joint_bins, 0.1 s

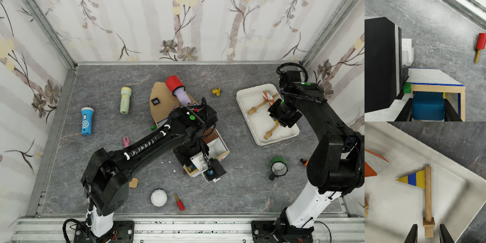R joints -2 110 90 -59 10 43, 392 -349 79, 11 -17 -98, -73 -69 4, 26. L joints -49 114 99 -75 17 101, 217 -9 114, -23 -16 -96, -50 87 -3, 39. Camera 2 36 858, 45 0 -89, 0 -100 0

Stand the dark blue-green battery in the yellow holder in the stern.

128 128 128 128 128 128 67 128 128 129 127 128 128 137
